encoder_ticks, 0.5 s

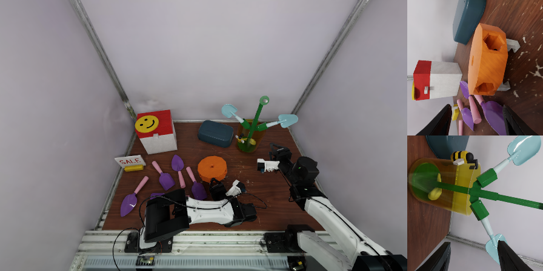R joints 1 57 25 21 -11 -100, 353 -267 209, 95 20 -22, 19 18 97, 54. L joints -78 112 72 -55 -67 -22, 218 8 105, 88 22 -41, -32 -37 -87, 66. Camera -49 63 800, 64 1 -77, 0 -100 -1
2062,2700,2334,2284,1921,907,54,1164,3325,2872,1423,1290,1800,66

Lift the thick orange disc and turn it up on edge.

2062,2700,2334,2284,1921,907,54,1136,3420,2894,1531,1202,1950,66
